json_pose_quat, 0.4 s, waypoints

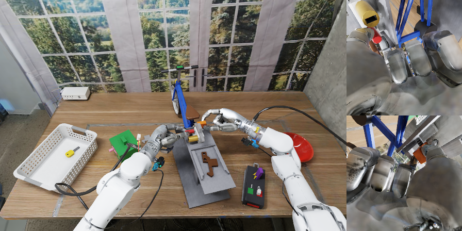R 614 -54 214, -23 92 -30, -97 -25 -3, 12, tips -33 -155 235, -33 -176 236, -11 -149 138, 9 -149 135, 27 -154 126. L 573 10 213, 26 -95 -19, 79 32 -53, 10, tips -49 157 229, -49 177 230, -27 152 133, -6 155 129, 17 164 122. Camera 30 38 850, 70 4 -71, 5 -100 0
{"right": {"position": [0.614, -0.054, 0.214], "rotation": [0.372, -0.645, 0.485, 0.459], "gripper": 0.012, "thumb": [-0.033, -0.155, 0.235], "index": [-0.033, -0.176, 0.236], "middle": [-0.011, -0.149, 0.138], "ring": [0.009, -0.149, 0.135], "little": [0.027, -0.154, 0.126]}, "left": {"position": [0.573, 0.010, 0.213], "rotation": [0.377, 0.277, 0.719, -0.514], "gripper": 0.010, "thumb": [-0.049, 0.157, 0.229], "index": [-0.049, 0.177, 0.230], "middle": [-0.027, 0.152, 0.133], "ring": [-0.006, 0.155, 0.129], "little": [0.017, 0.164, 0.122]}}

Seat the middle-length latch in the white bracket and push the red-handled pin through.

{"right": {"position": [0.615, -0.054, 0.214], "rotation": [0.372, -0.644, 0.486, 0.458], "gripper": 0.000, "thumb": [-0.033, -0.154, 0.235]}, "left": {"position": [0.573, 0.002, 0.213], "rotation": [0.376, 0.278, 0.718, -0.516], "gripper": 0.000, "index": [-0.049, 0.176, 0.230]}}
